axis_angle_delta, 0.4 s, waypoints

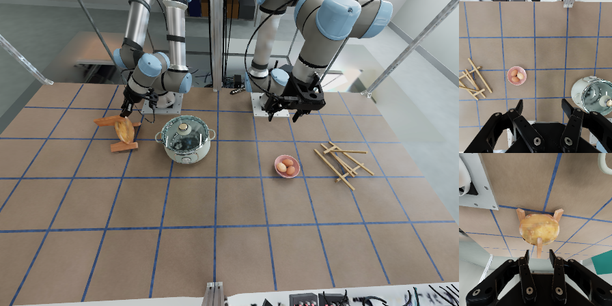R 287 -461 203, 10 -67 -73, 99 16 -2, 50. L 482 234 378, 2 -4 -100, 0 -100 4, 88. Camera 870 11 807, -50 6 -86, 3 100 6

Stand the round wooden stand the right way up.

right position: 0.5 -3.8 -4.2; rotation: 0.53 0.10 -0.85 0.5; gripper: 5.0
